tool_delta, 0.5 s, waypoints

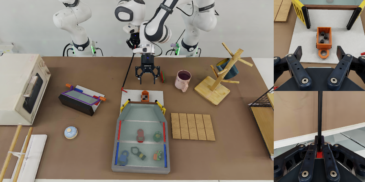R -4 846 938, -7 99 -15, -98 -4 20, 9. L 72 802 620, 2 66 -75, -100 2 -1, 76. Camera 886, 1 82 58, 100 -1 0

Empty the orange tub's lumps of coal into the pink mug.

R500500500500500500491 L501512511497503500499
